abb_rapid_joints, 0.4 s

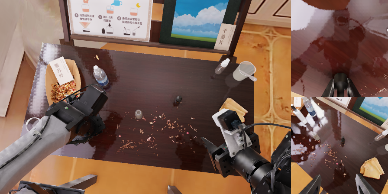R joints -22 60 59 -64 -36 -52, 247 -216 207, 53 44 -72, 62 -78 -2, 59. L joints -24 91 51 -50 1 -64, 229 131 19, -1 0 -100, 64 -77 -1, 21. Camera 179 -53 760, 24 3 -97, 14 -99 0
T_ROB_R: MoveAbsJ [-21.8,60.0,59.5,-64.1,-36.4,-51.5], vmax, fine, tool0;
T_ROB_R: g_MoveTo 59.3;
T_ROB_L: MoveAbsJ [-24.1,91.0,50.9,-49.6,0.6,-63.8], vmax, fine, tool0;
T_ROB_L: g_MoveTo 21.4;

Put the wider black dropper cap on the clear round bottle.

T_ROB_R: g_MoveTo 60.3;
T_ROB_L: MoveAbsJ [-27.2,89.2,66.8,-67.5,0.7,-72.0], vmax, fine, tool0;
T_ROB_L: g_MoveTo 14.4;
